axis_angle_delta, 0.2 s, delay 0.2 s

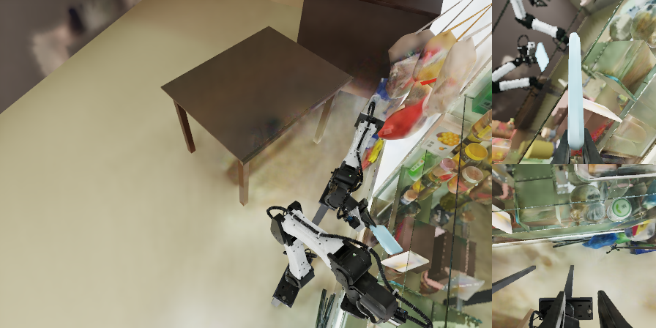R 191 -276 416, 46 -1 -89, -2 -100 0, 32. L 165 33 305, 95 -22 -24, -32 -58 -75, 11. Camera -51 -518 1315, -27 46 -85, 86 51 0

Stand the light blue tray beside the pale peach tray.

right position: 0.0 0.0 0.0; rotation: 0.40 0.88 0.23 0.1; gripper: 3.2
left position: 0.4 -2.3 -4.8; rotation: -0.87 0.45 0.21 22.6; gripper: 0.0
